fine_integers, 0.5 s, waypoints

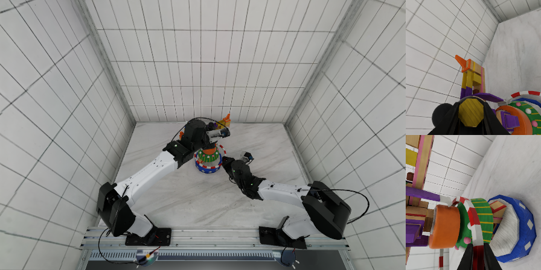R 334 -57 155, 88 32 -36, -18 -47 -86, 11. L 366 3 336, 74 -58 -36, -62 -35 -70, 22. Camera -129 61 893, 65 0 -76, 0 -100 0
33377,-5718,15502,-19148,8470,-10372,1119,36606,324,33648,-18152,17243,-17132,2191

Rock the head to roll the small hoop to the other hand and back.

31677,-4331,15517,-18465,10749,-11596,722,36415,235,33674,-18233,17270,-17186,0
